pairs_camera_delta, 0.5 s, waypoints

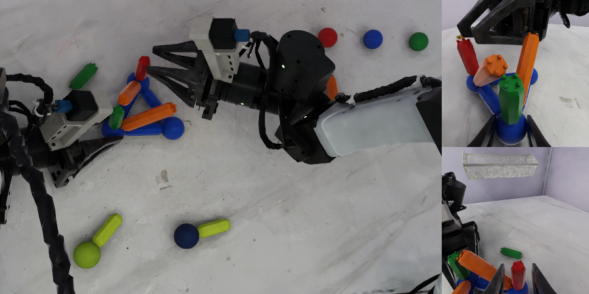R -83 -114 735, -97 -25 -6, 21 -89 41, 29. L -152 -24 751, 77 -23 60, 44 87 -22, 33. Camera 728, 27 -36 -89

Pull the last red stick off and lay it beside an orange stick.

R: position x=-17 y=+2 z=+16 rotation rx=-1.7 ry=+1.3 rz=-0.7 grip=+1 | L: position x=-4 y=-4 z=+0 rotation rx=+0.2 ry=-1.2 rz=-1.5 grip=-33
